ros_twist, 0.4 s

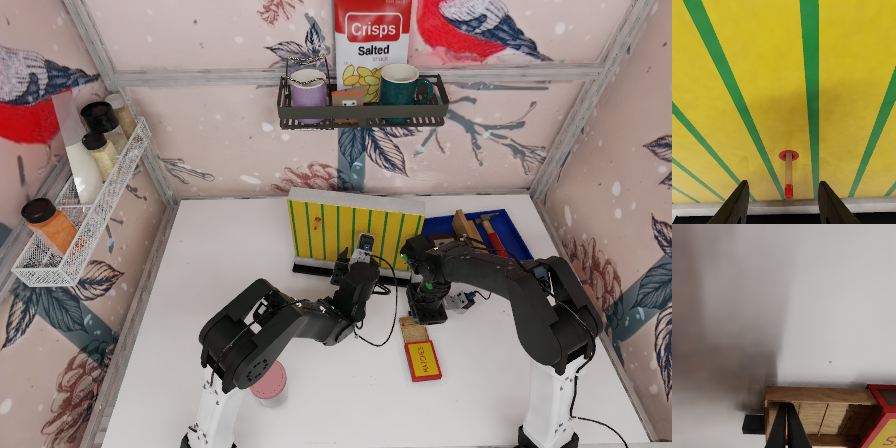R 312 -136 18, -4 8 -100, -99 -13 3, 3. L 438 11 119, 96 -11 -25, -16 -97 -19, 50. Camera -121 64 888, 65 0 -76, -2 -100 -1

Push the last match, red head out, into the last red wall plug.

right_twist: {linear: {x: -0.004, y: 0.001, z: 0.063}, angular: {x: -0.01, y: -0.01, z: 0.01}}
right_gripper: {position: 0.000}
left_twist: {linear: {x: -0.155, y: 0.031, z: -0.002}, angular: {x: -0.04, y: 0.06, z: -0.38}}
left_gripper: {position: 0.048}
